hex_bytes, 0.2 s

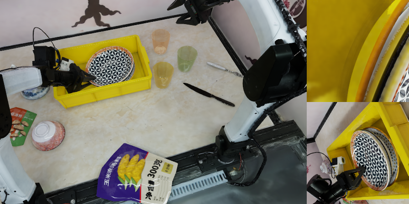R 70 406 551, -70 65 28, 60 76 -25, 45. L -252 664 484, 64 64 42, 52 -76 38, 18. Camera 711, 0 87 50, 100 0 0

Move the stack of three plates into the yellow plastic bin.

8008008008008008007FC7FE804803805819807FFF
